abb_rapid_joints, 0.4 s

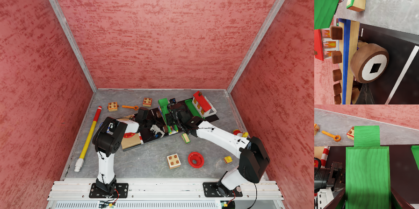R joints 42 92 69 -19 17 15, 368 -36 183, 73 26 -63, 33 -94 0, 56. L joints -24 115 59 13 39 109, 384 15 42, 26 -81 -53, -36 43 -83, 0. Camera -119 58 886, 63 -1 -78, -1 -100 1
T_ROB_R: MoveAbsJ [42.4,91.6,69.1,-18.8,17.3,15.4], vmax, fine, tool0;
T_ROB_R: g_MoveTo 55.8;
T_ROB_L: MoveAbsJ [-23.8,115.0,59.1,13.2,38.7,108.6], vmax, fine, tool0;
T_ROB_L: g_MoveTo 0.0;

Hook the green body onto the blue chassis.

T_ROB_R: MoveAbsJ [41.9,92.8,66.9,-16.5,16.9,15.0], vmax, fine, tool0;
T_ROB_R: g_MoveTo 14.6;
T_ROB_L: MoveAbsJ [-24.0,117.1,60.4,14.0,38.3,108.1], vmax, fine, tool0;
